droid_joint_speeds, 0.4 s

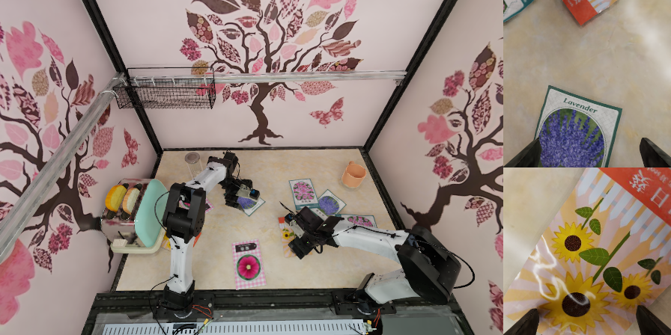R joints 43 83 40 -31 1 3, 204 -121 21, 22 17 -96, 64 -77 1, 86. L joints -18 121 97 -60 31 102, 374 92 69, -9 -50 -86, -87 47 -18, 85. Camera -129 73 881, 65 -1 -76, -2 -100 -1

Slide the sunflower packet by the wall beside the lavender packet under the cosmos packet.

[0.01, 0.01, 0.04, -0.01, 0.01, 0.02, 0.10, 0.00, 0.00, 0.00, 0.00, 0.00, 0.00, 0.10]
